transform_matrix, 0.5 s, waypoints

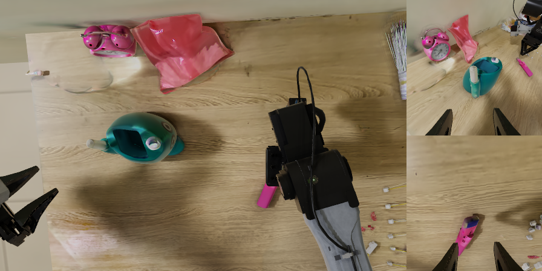R 362 -20 62, -13 -4 -99, 24 -97 1, 44. L 248 380 181, 70 -54 -47, -48 -84 24, 48. Camera 480 134 809, -14 2 -99, 24 -97 -5
right matrix: 0.961 0.245 -0.126 0.362 0.242 -0.970 -0.038 -0.020 -0.131 0.006 -0.991 0.062; gripper: 0.044
left matrix: 0.530 -0.483 0.697 0.248 -0.059 -0.841 -0.539 0.380 0.846 0.245 -0.474 0.181; gripper: 0.048

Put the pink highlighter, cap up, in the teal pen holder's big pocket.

right matrix: 0.983 0.083 -0.163 0.354 0.081 -0.997 -0.019 0.007 -0.164 0.005 -0.986 0.045; gripper: 0.048
left matrix: 0.531 -0.483 0.697 0.248 -0.058 -0.841 -0.539 0.380 0.845 0.246 -0.474 0.181
